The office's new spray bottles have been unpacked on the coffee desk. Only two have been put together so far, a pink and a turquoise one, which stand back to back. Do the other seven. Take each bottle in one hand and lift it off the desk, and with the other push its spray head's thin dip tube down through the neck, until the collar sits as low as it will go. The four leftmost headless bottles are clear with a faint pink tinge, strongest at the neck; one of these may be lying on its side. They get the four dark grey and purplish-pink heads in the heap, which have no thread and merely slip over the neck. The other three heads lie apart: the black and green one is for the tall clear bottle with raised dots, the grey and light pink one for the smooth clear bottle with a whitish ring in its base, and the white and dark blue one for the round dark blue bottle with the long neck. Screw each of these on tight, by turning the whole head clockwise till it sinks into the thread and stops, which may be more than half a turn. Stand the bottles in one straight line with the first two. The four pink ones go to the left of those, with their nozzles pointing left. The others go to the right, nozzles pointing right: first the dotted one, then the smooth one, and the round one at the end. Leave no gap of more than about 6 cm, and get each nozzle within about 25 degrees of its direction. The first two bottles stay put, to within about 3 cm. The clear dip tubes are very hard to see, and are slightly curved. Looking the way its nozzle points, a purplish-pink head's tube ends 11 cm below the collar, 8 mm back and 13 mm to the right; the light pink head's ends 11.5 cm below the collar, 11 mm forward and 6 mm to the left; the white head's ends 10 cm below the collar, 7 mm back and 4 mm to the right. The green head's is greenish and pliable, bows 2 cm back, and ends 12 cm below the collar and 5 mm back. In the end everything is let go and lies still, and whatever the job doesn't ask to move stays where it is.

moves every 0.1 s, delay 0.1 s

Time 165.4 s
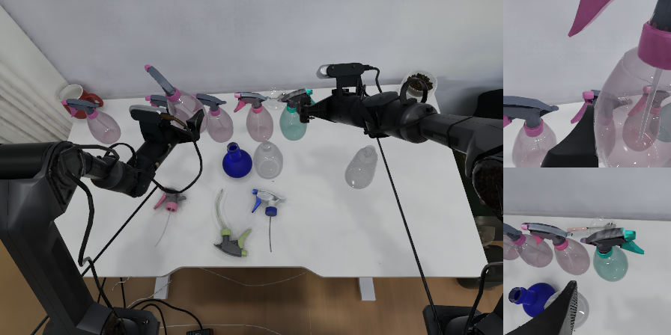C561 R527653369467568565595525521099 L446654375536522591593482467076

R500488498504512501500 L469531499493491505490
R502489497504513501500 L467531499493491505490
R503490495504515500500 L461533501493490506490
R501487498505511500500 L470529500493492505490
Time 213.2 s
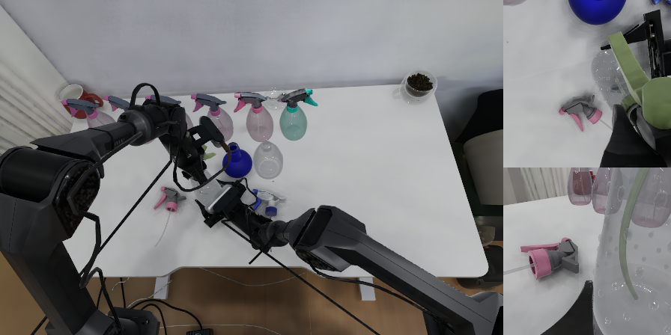C561 R450706343427524564566502575073 L451674341501600501555500417028

R499500498
R499500498
R499500498
R499500498 L499499500500497501490
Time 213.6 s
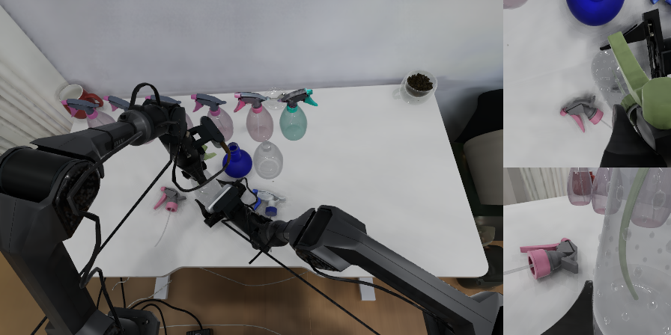C561 R450706343427524564566502575073 L451674341501600501554500416028

R499501498 L499498500500494501490
R499501498 L499498500499493501490
R499501498 L499498500499493501490
R499501498 L499499500500493501528
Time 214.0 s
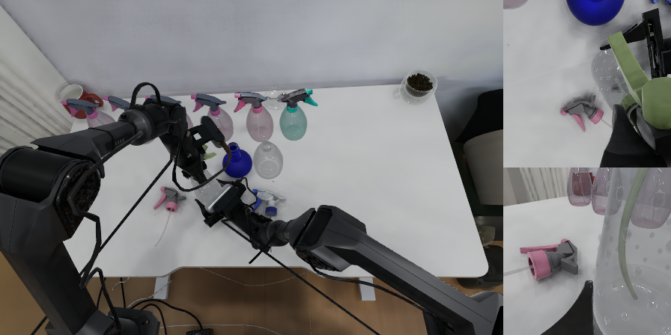C561 R450706343427524564566502575073 L451674341500600500554500416028

R500502498 L499500499500493501528
R500502499500499499528 L498497500500487500518
R508507507495504501528 L498493501500477498500
R510506510495505502517 L498481501500476497500
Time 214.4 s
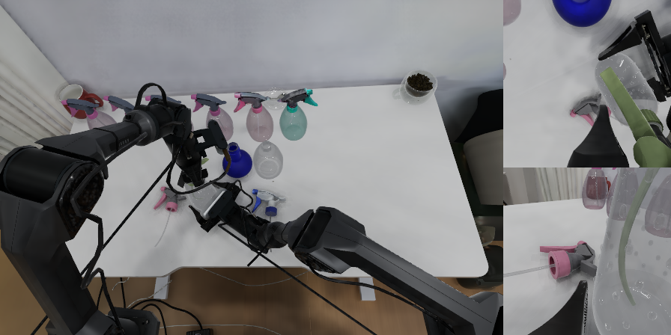C561 R447704339423522560560496580090 L451674341496600500538502408054

R510508510495505501500 L498470501500476497500
R509508508495504501500 L499465502501476497500
R508508507496504500500 L499467503502475497500
R507508505497503499500 L499472502502476496500
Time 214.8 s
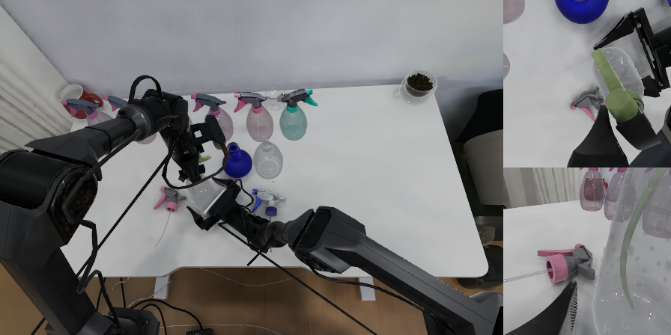C561 R447704341424522561562499578099 L451667341495600499539501408054

R504507502 L500476501501476496500
R502506499 L500479501501476496500
R501505499 L500482502501476496500
R501504499 L501483502501476496500
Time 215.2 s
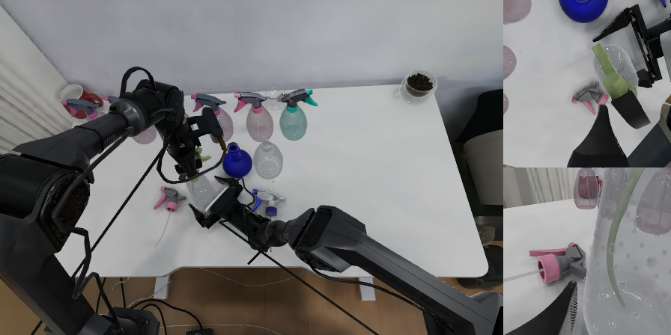C561 R448705342425523562564500577099 L450662341495600500539502408054

R501503499 L501483502501476496500
L501483502501476496500
L501484501502476496500
L501487501502476496500
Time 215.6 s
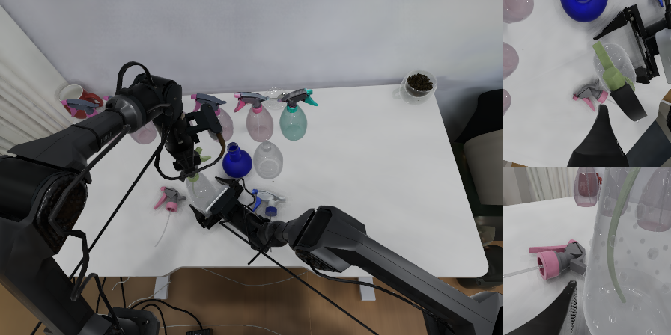C561 R449705341425524562564500577099 L450659341495600499539501408054

L501490501501476496500
L501492501501476496500
L501492502501476496500
L501493502501476496500
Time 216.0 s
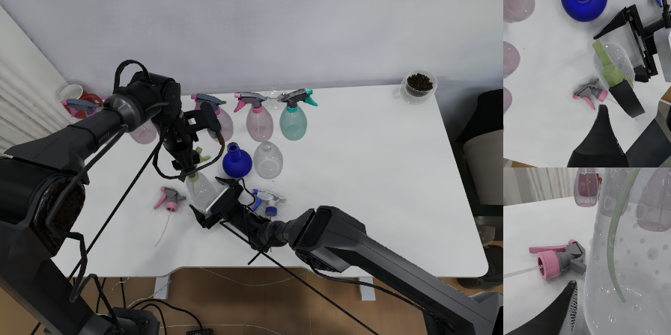C561 R449705341425524562564500577099 L450657341495600499539502408054

L501493502501476496500
L501494501501477496500
L500496501501479497500
L499498501501482499500
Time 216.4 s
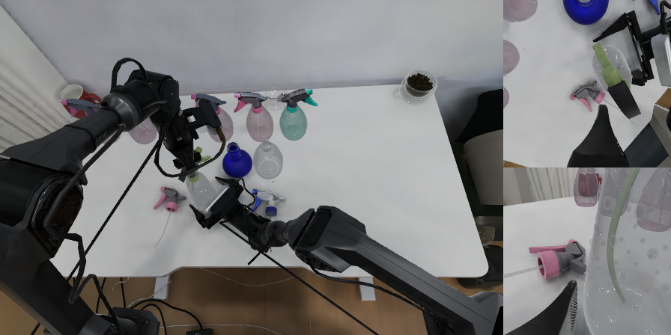C561 R449705341425524562564500577099 L451656341498600500544501410054

L499500501500486500500
L500500500500488500500
L500500500500491500500
L500501500500493500500
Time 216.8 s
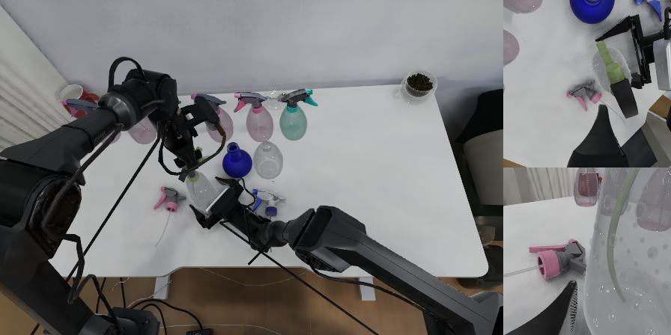C561 R449705341425524562564500577099 L451656341498600500552501415054

L500501500500496500500
hold
hold
hold
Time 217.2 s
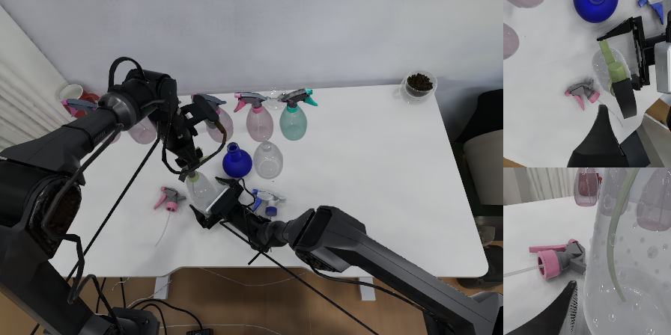C561 R449705341425524562564500577099 L451656341498600500556501417054

R499498498498500497500 L500494500502500500500
R498496497495500494500 L500488500503500500500
R497493496494500493500 L500476500505500499500
R494488497495500493500 L499468499507500499500
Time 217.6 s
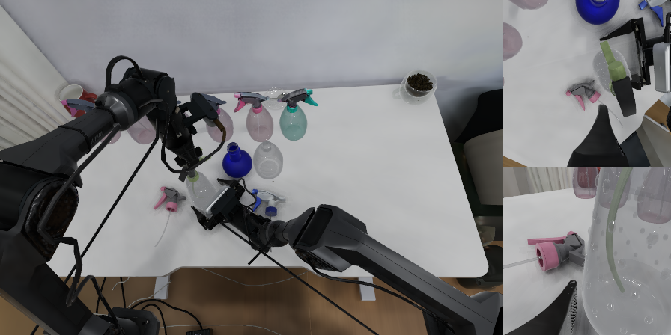C561 R450707341427530561564501577099 L451653341499600502557502418054

R494488498497499496500 L499467499507501499500
R494492497 L499470500506501499500
R495494497500499499460 L499482500504501500500
R496495497500499500460 L499491500
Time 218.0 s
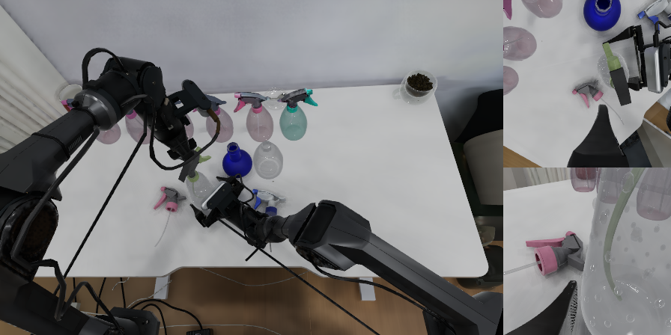C561 R450705341429536560565501576092 L451643341501600509558507419054

R495494497501499500460 L500497500
R495494497501499500460
R495494498501499500460
R496495498501499501460
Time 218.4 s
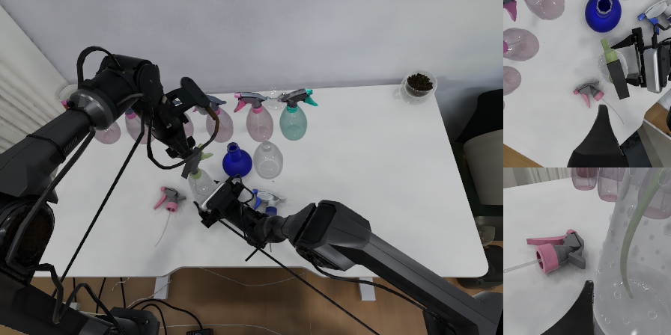C561 R449705341429536560564500577073 L451642341501599510558508419054

R497492498 L490497499
R499491497 L481495499
R504479492500502501490 L475497498499499501500
R508468488501503501490 L471501497498497501500
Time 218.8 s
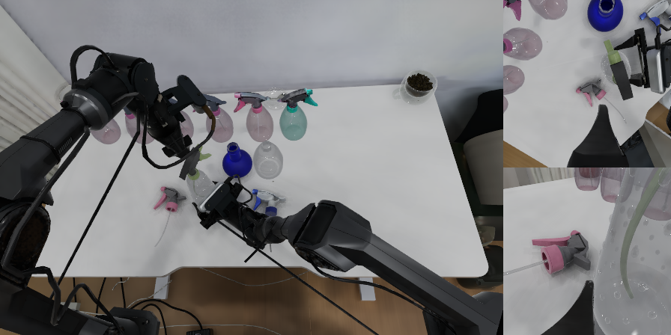C561 R449704339429537559564500577073 L448640342501599511558509419054

R509463487501504502490 L474504496497497501500
R515461492502506502490 L482508497497496502500
R522463496501508502490 L489512497497494502500
R528465498501509502490 L493515497496493502500
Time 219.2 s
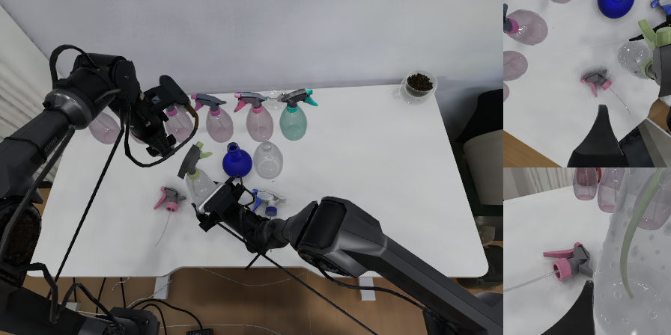C561 R453693335431538562567501574073 L441641342500600510561508421054

R521475500501507502490 L494514498496494501500
R524478504502508501490 L495516498496493501500
R530479507501510501490 L494517498496493501500
R536477509501511501490 L494519498496491502500
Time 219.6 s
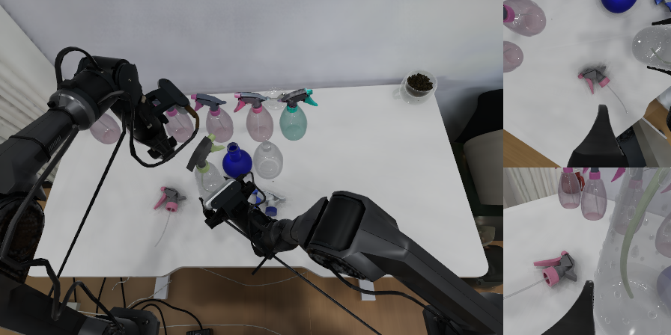C561 R461684334437537568573501568073 L440643341498600507566507425054

R528482509501509501490 L494516499497493502500
R529485512502510501490 L494517499497493502500
R535486516502511501490 L494518500497493501500
R542485519502513501490 L494519500497492501500
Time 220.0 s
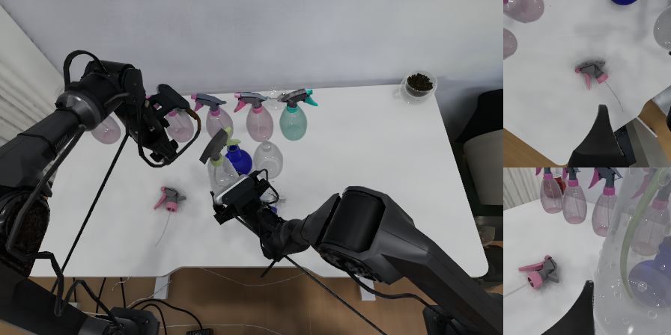C561 R470679335443537574579501561073 L439647340496600504571506430054

R534488518501511501490 L495516500497493501500
R534490519501511501490 L495516500497493501500
R537491521501512501490 L494518500497492502500
R542491523502513501490 L493519500497491502500
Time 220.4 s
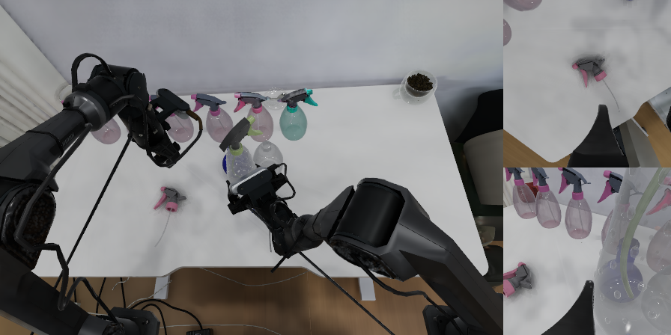C561 R481675339452537580586501551073 L438650340494600501576505435054

R534493519502511501490 L494517500498493501500
R534494520502511501490 L494517500497493501500
R536495522501512501490 L494518500497493501500
R542495525501513501490 L493520500497492502500
